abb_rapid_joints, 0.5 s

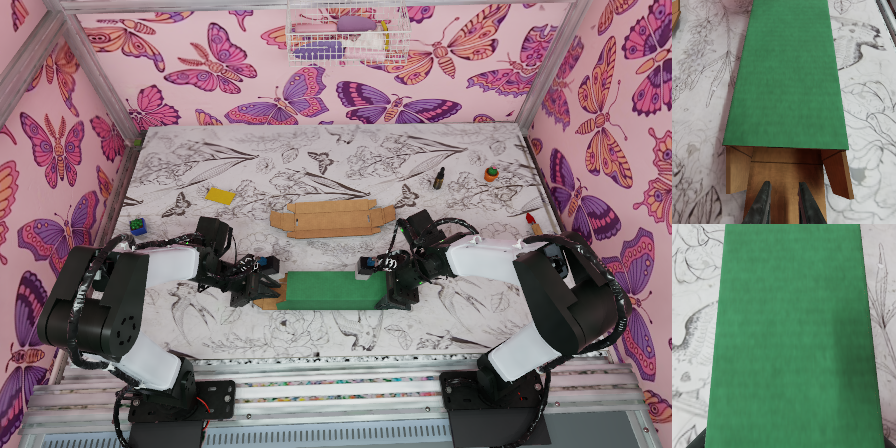R joints 27 88 36 -19 -31 -55, 211 -98 30, 1 59 -81, 100 -3 -2, 67. L joints -11 91 34 -20 48 74, 220 132 37, 0 -76 -64, -100 1 -1, 18. Camera -156 9 877, 54 -2 -84, -4 -100 0
T_ROB_R: MoveAbsJ [27.2,87.9,36.4,-18.9,-31.2,-55.5], vmax, fine, tool0;
T_ROB_R: g_MoveTo 67.0;
T_ROB_L: MoveAbsJ [-11.4,90.8,34.1,-20.5,48.0,73.9], vmax, fine, tool0;
T_ROB_L: g_MoveTo 18.4;

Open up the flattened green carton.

T_ROB_R: MoveAbsJ [27.6,87.8,36.2,-16.5,-29.2,-53.2], vmax, fine, tool0;
T_ROB_R: g_MoveTo 61.2;
T_ROB_L: MoveAbsJ [-12.1,91.4,33.7,-18.5,47.8,73.5], vmax, fine, tool0;
T_ROB_L: g_MoveTo 62.2;
